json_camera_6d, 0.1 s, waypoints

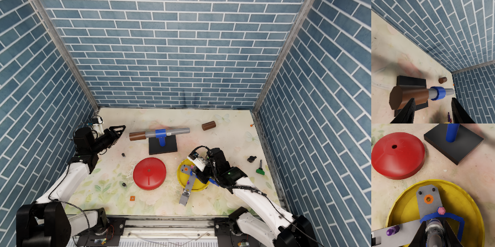R 47 222 812, -58 13 80, 57 -64 52, 21. L -316 32 823, 48 -48 74, 56 -48 -68, 46. Camera 899, 2 -62 -78
{"right": {"position": [0.047, 0.222, 0.812], "rotation": [-0.580, -0.759, -0.295, 0.572, -0.638, 0.515], "gripper": 0.021}, "left": {"position": [-0.316, 0.032, 0.823], "rotation": [-0.678, -0.734, -0.033, 0.556, -0.483, -0.676], "gripper": 0.046}}

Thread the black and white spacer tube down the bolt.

{"right": {"position": [0.047, 0.222, 0.812], "rotation": [-0.576, -0.767, -0.283, 0.582, -0.628, 0.517], "gripper": 0.035}, "left": {"position": [-0.316, 0.032, 0.823], "rotation": [-0.679, -0.734, -0.036, 0.557, -0.482, -0.676], "gripper": 0.045}}
